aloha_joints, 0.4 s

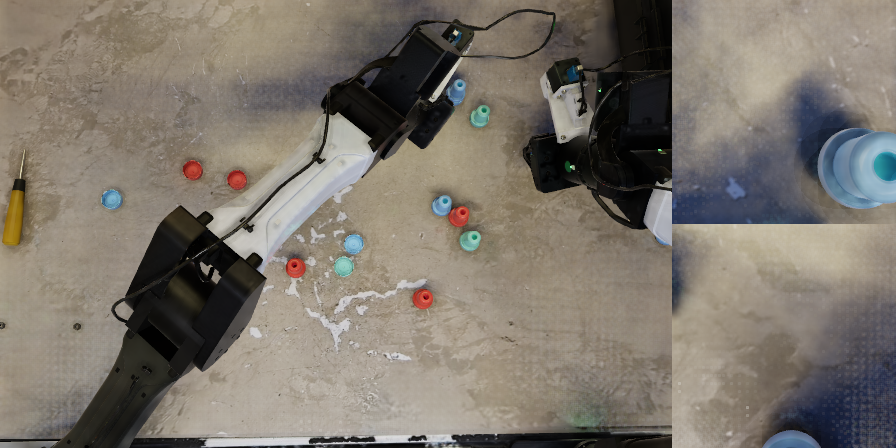R joints 1 102 59 -20 -6 -9, 402 -278 33, 42 10 -90, 20 -98 -1, 39. L joints -42 151 129 -29 0 0, 488 -124 14, 46 -40 -79, -67 -75 0, 37. Camera 155 11 752, 21 -1 -98, -2 -100 1
[-0.730, 2.642, 2.246, -0.511, 0.004, -0.007, 0.39, 0.018, 1.784, 1.031, -0.351, -0.097, -0.158, 0.42]

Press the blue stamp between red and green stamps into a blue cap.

[-0.729, 2.613, 2.249, -0.540, 0.005, -0.007, 0.40, 0.018, 1.784, 1.030, -0.349, -0.093, -0.155, 0.08]
